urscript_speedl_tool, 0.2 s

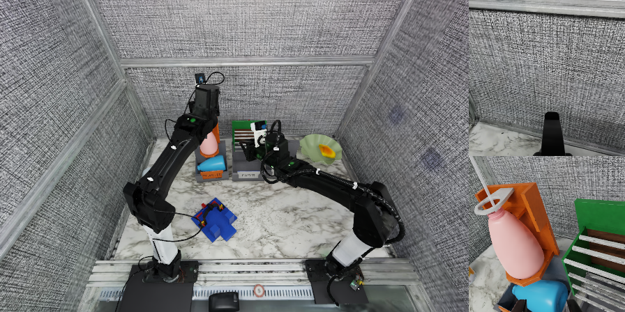R 33 560 564, -60 22 77, 80 26 54, 26. L -130 420 651, -23 24 94, 97 2 24, 13. Camera 856, -1 75 66, 100 2 0

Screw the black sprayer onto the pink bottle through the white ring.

speedl(in_tool([0.000, 0.000, 0.000, 0.00, 0.00, 0.00]), a=5) # right
rq_move(184) # right
speedl(in_tool([-0.084, -0.002, 0.014, 0.41, -0.01, -0.09]), a=5) # left
rq_move(255) # left
